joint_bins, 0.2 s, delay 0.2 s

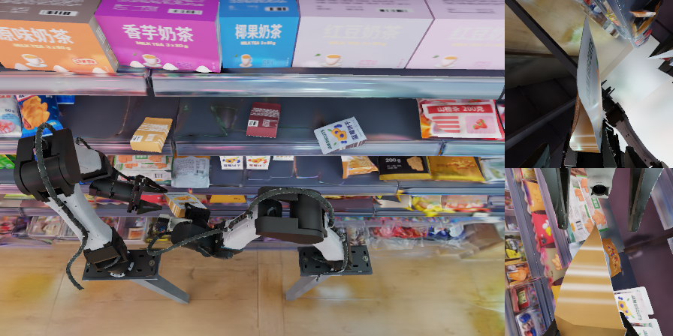R joints 85 119 55 22 43 -20, 152 136 254, 72 49 -49, 66 -30 68, 38. L joints 17 109 41 -58 59 2, 191 217 263, -5 -91 -42, 61 -36 71, 59. Camera -181 -45 1111, 49 -3 -87, -2 -100 2

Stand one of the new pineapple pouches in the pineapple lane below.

128 128 128 128 128 128 74 117 125 120 144 131 113 164
